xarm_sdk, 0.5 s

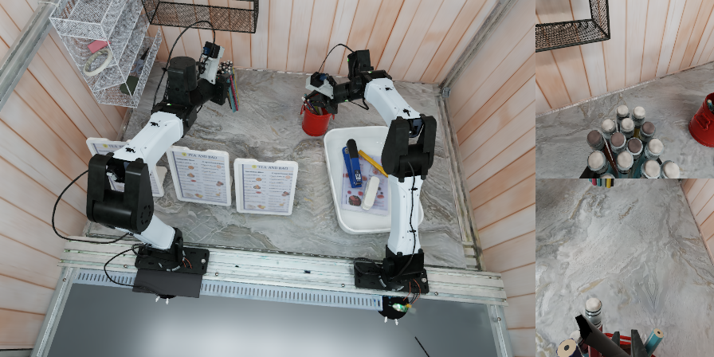R 508 -48 131, 11 84 -53, 98 -1 20, 9. L 459 196 259, 85 -41 -33, -43 -90 1, 31. Camera -188 38 921, 46 2 -89, 8 -100 2
right.set_servo_cartesian([507.5, -48.0, 130.5, 159.3, -55.5, 106.9])
right.set_gripper_position(80)
left.set_servo_cartesian([459.0, 196.2, 259.4, 177.9, -70.9, -23.4])
left.set_gripper_position(279)

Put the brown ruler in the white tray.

right.set_servo_cartesian([501.2, -37.6, 184.1, 159.6, -55.1, 106.3])
right.set_gripper_position(25)
left.set_servo_cartesian([459.0, 196.2, 259.4, 177.7, -70.9, -23.3])
left.set_gripper_position(0)
